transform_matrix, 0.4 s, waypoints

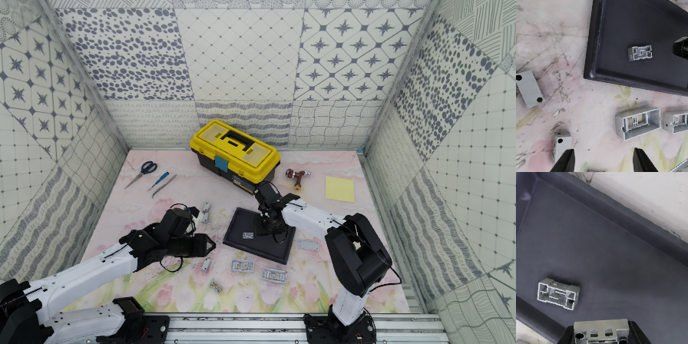R 297 -79 60, 18 26 -95, 22 -95 -22, 36. L 216 103 109, 33 -48 -81, -14 -87 47, 44. Camera -109 -63 886, 63 0 -77, 0 -100 0
right matrix: 0.960 0.217 0.177 0.297 0.168 -0.952 0.256 -0.079 0.224 -0.216 -0.950 0.060; gripper: 0.036
left matrix: 0.935 -0.140 0.325 0.216 0.038 -0.874 -0.485 0.103 0.352 0.466 -0.812 0.109; gripper: 0.044

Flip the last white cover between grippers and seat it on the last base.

right matrix: 0.797 0.505 0.332 0.310 0.277 -0.793 0.542 -0.055 0.537 -0.340 -0.772 0.095; gripper: 0.029
left matrix: 0.942 -0.113 0.315 0.248 0.180 -0.623 -0.761 0.074 0.282 0.774 -0.567 0.125
